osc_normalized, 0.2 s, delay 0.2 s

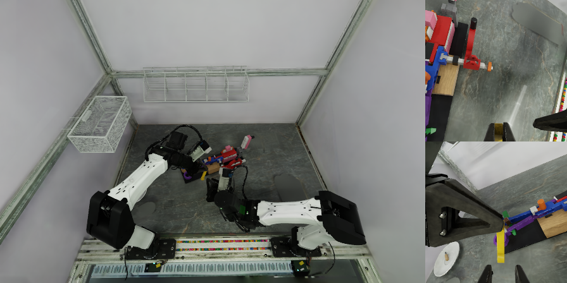R 226 54 190, 85 44 -30, 25 -82 -51, 22. L 283 81 202, 14 -70 -70, -85 -45 28, 8. Camera -114 58 871, 64 -2 -77, -2 -100 1

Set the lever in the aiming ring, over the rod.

[-0.001, -0.001, -0.002, 0.000, 0.000, 0.000, 0.54, -0.001, -0.003, 0.000, 0.000, 0.000, 0.000, 1.00]
